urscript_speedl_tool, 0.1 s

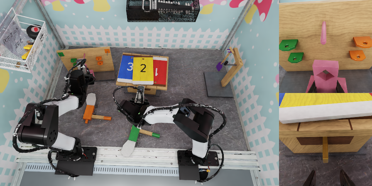R 6 839 434, 11 51 86, 99 0 -13, 36. L -300 773 569, -9 35 93, 100 3 9, 22. Camera 922, 0 87 48, 100 0 0

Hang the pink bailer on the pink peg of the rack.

speedl(in_tool([0.000, 0.000, 0.000, 0.00, 0.00, 0.00]), a=5) # right
rq_move(162) # right
speedl(in_tool([0.000, -0.004, 0.002, 0.00, 0.00, 0.00]), a=5) # left
rq_move(255) # left
